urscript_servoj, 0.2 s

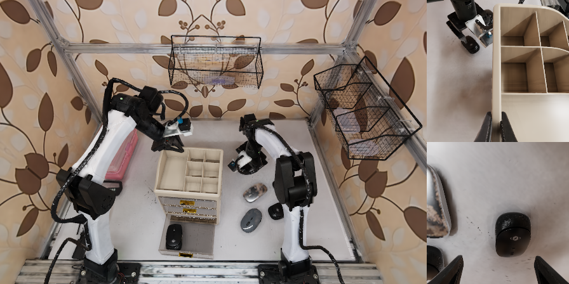R joints 15 122 102 -68 1 -113, 409 -201 75, 6 2 -100, 80 60 7, 81. L joints -21 114 129 -92 38 69, 334 64 278, -5 -63 -77, -100 8 0, 9. Camera -129 -58 883, 63 1 -78, 1 -100 -1
servoj([0.2680, 2.1249, 1.7806, -1.1795, 0.0125, -1.9707]) # right
rq_move(33) # right
servoj([-0.3658, 1.9952, 2.2509, -1.6024, 0.6605, 1.1999]) # left
rq_move(230) # left

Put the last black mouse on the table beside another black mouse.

servoj([0.2910, 1.9352, 1.5835, -1.1126, 0.0187, -1.9513]) # right
rq_move(30) # right
rq_move(247) # left
